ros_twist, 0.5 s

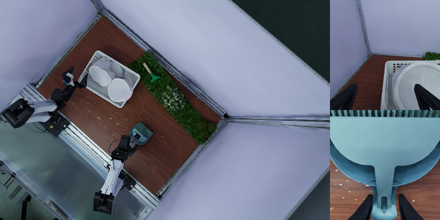R 200 -206 34, 15 -1 -99, -1 -100 1, 43. L 350 328 152, 97 24 -4, 24 -97 -6, 93. Camera 482 -261 1391, 3 3 -100, 66 -75 0

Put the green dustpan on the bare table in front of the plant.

right_twist: {linear: {x: 0.078, y: 0.009, z: 0.052}, angular: {x: 0.01, y: 0.14, z: 0.02}}
right_gripper: {position: 0.043}
left_twist: {linear: {x: 0.000, y: 0.000, z: 0.000}, angular: {x: 0.00, y: 0.00, z: 0.00}}
left_gripper: {position: 0.093}
